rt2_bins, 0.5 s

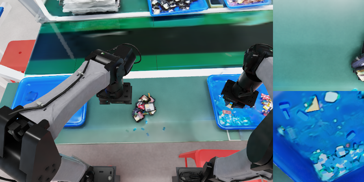R 257 -320 86, -5 -4 -100, -53 -85 6, 17. L 259 103 114, 5 5 -100, 2 -100 -4, 62. Camera -3 0 702, 46 5 -89, 2 -100 -5

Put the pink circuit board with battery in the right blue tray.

0 131 104 85 130 129 129 225 124 53 124 137 118 137 82
